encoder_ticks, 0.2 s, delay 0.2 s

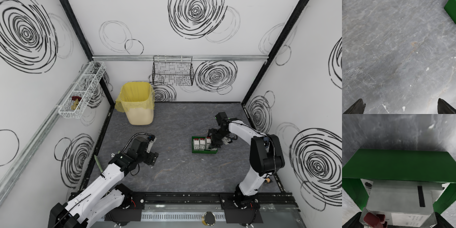R joints 10 102 69 -50 -19 104, 326 -190 65, 6 34 -94, -100 5 -4, 72. L joints -30 50 36 -37 -1 -2, 222 176 135, 55 -32 -77, -49 -87 1, 81. Camera -130 64 888, 65 0 -76, 0 -100 0
2159,3204,2834,1474,1826,3226,72,1706,2619,2461,1629,2040,2031,81

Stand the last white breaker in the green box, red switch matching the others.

2158,3227,2818,1492,1824,3231,31,1706,2619,2461,1629,2040,2031,80
